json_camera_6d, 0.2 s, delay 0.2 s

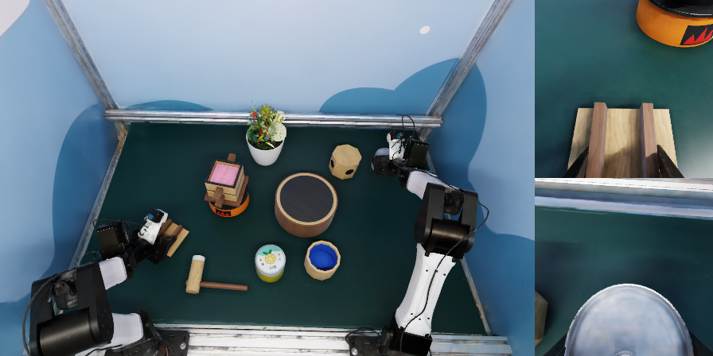R 411 -62 1078, -6 -28 96, 100 -8 4, 73. L -307 175 936, 37 -20 91, 88 40 -27, 50. Camera 901, 1 -56 -83
{"right": {"position": [0.411, -0.062, 1.078], "rotation": [-0.062, -0.958, -0.280, 0.996, -0.077, 0.044], "gripper": 0.073}, "left": {"position": [-0.307, 0.175, 0.936], "rotation": [0.311, -0.893, -0.325, 0.876, 0.402, -0.266], "gripper": 0.050}}

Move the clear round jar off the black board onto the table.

{"right": {"position": [0.409, -0.059, 1.080], "rotation": [-0.061, -0.960, -0.275, 0.995, -0.079, 0.055], "gripper": 0.032}, "left": {"position": [-0.307, 0.175, 0.936], "rotation": [0.311, -0.893, -0.325, 0.876, 0.402, -0.266], "gripper": 0.008}}
